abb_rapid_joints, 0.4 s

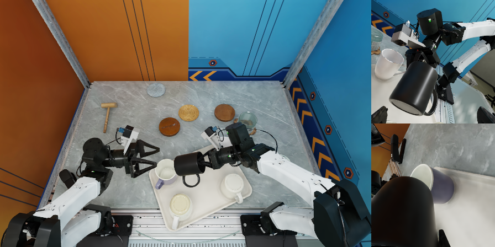R joints 29 74 39 -16 -47 14, 206 -51 137, 3 85 -53, 55 -46 -70, 8. L joints -9 61 16 46 79 -36, 186 108 224, 4 -100 0, -82 -3 57, 92. Camera -90 1 847, 55 0 -84, 0 -100 0
T_ROB_R: MoveAbsJ [28.6,74.3,39.1,-15.6,-46.7,13.8], vmax, fine, tool0;
T_ROB_R: g_MoveTo 8.4;
T_ROB_L: MoveAbsJ [-8.6,60.6,16.0,46.1,79.0,-35.9], vmax, fine, tool0;
T_ROB_L: g_MoveTo 91.8;

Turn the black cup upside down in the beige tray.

T_ROB_R: MoveAbsJ [27.5,74.0,24.9,32.8,-60.0,35.2], vmax, fine, tool0;
T_ROB_R: g_MoveTo 0.0;
T_ROB_L: MoveAbsJ [-13.1,60.2,14.3,46.4,76.2,-36.6], vmax, fine, tool0;
T_ROB_L: g_MoveTo 92.9;
